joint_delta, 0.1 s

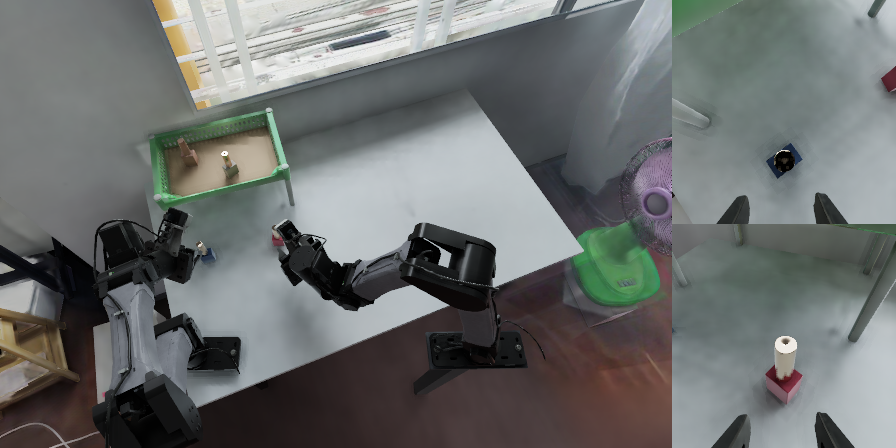R joints 70 111 48 33 29 13, 233 106 69, 71 54 -45, 62 -78 3, 42. L joints 24 42 27 -43 28 37, 206 324 106, 62 -22 -75, -34 -94 0, 41. Camera -175 -8 937, 47 0 -88, -2 -100 -1

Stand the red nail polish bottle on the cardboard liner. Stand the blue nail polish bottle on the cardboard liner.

R498495518495506506501 L496495499492490493501
